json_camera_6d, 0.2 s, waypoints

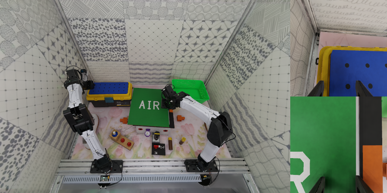R 155 69 891, -11 22 97, 99 13 8, 45. L -429 -89 922, 4 -11 99, 100 -7 -5, 47. Camera 886, 2 -63 -77
{"right": {"position": [0.155, 0.069, 0.891], "rotation": [0.111, -0.966, 0.234, 0.988, 0.132, 0.080], "gripper": 0.045}, "left": {"position": [-0.429, -0.089, 0.922], "rotation": [-0.074, -0.992, -0.105, 0.996, -0.070, -0.049], "gripper": 0.047}}

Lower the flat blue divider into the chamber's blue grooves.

{"right": {"position": [0.156, 0.069, 0.891], "rotation": [0.108, -0.965, 0.240, 0.988, 0.132, 0.086], "gripper": 0.045}, "left": {"position": [-0.431, -0.079, 0.931], "rotation": [-0.085, -0.992, -0.088, 0.996, -0.082, -0.042], "gripper": 0.047}}
